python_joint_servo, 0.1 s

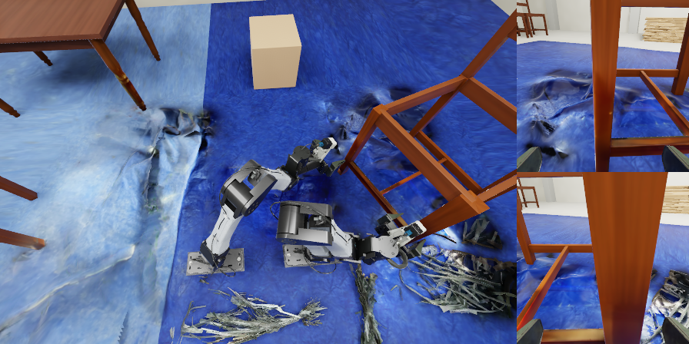R joints -103 59 2 54 -36 -1, 31 -474 242, 38 -92 -4, -92 -38 -1, 91. L joints -49 124 69 53 21 0, 339 -306 239, 34 -94 -4, -94 -34 1, 92. Camera -122 10 957, 49 -2 -87, -7 -100 -2
right.servo_j([-1.798, 1.036, 0.039, 0.945, -0.623, -0.019])
right.gripper.move(0.091)
left.servo_j([-0.859, 2.173, 1.204, 0.929, 0.362, 0.001])
left.gripper.move(0.092)

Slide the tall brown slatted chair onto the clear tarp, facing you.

right.servo_j([-1.885, 1.085, 0.061, 0.999, -0.779, -0.004])
right.gripper.move(0.092)
left.servo_j([-0.875, 2.205, 1.282, 0.903, 0.320, 0.000])
